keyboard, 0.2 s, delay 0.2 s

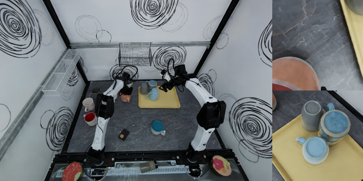R 222 646 609, -48 74 47, 67 -4 74, 95. L -60 792 631, 25 94 24, 92 -15 -36, 11. Camera 875, 0 76 65, 100 0 0

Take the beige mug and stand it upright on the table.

R> a2 f9 w7 l1 L> d1 f2 x11
